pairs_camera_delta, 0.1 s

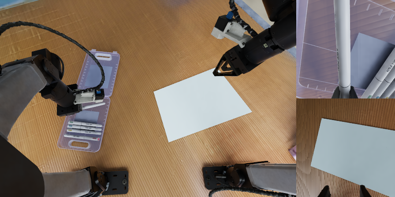R 210 -82 410, -34 27 90, 80 -42 43, 39. L -258 35 537, -1 39 92, 24 89 -38, 12. Camera 560, 1 -36 -93

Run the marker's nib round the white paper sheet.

R: position x=-1 y=+0 z=+2 rotation rx=-0.3 ry=-0.1 rz=-0.1 grip=+1 | L: position x=-3 y=-2 z=+9 rotation rx=+1.3 ry=-0.4 rz=+0.3 grip=-5
